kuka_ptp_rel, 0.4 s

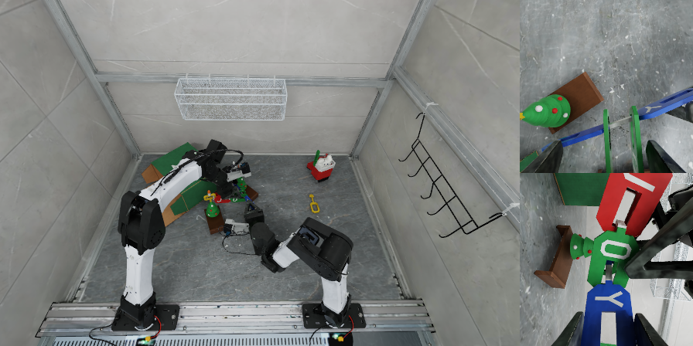R joints 52 109 34 70 37 -88, 350 -26 121, 97 25 -8, 7 4 100, 43. L joints -25 121 109 -56 26 47, 415 28 144, 13 -54 -83, -98 -22 -1, 74. Camera -124 -42 876, 65 -2 -76, -1 -100 2

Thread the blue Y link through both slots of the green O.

R: PTP_REL {A1 -11.91, A2 -1.71, A3 -2.85, A4 1.04, A5 -27.83, A6 -0.22}
R: GRIP(0.0)
L: PTP_REL {A1 0.11, A2 -0.25, A3 -0.15, A4 0.00, A5 -0.09, A6 -0.09}
L: GRIP(73.6)
